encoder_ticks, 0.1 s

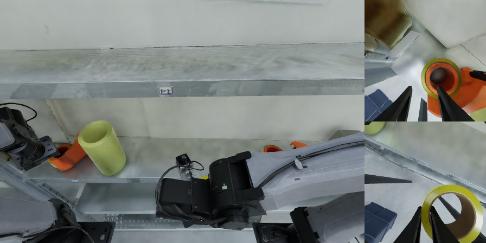R joints 87 85 56 -48 24 60, 74 -23 100, 39 18 -90, 42 -91 0, 18. L joints 37 73 38 -25 -2 -6, 229 497 74, 35 33 -87, 68 -73 0, 50. Camera -90 -5 557, 72 2 -69, 1 -100 -1
3043,3010,2684,1501,2316,2730,18,2464,2882,2480,1761,2021,1984,50

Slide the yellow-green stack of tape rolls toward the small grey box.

3043,3010,2684,1501,2316,2730,0,2460,2821,2463,1745,2016,1983,51
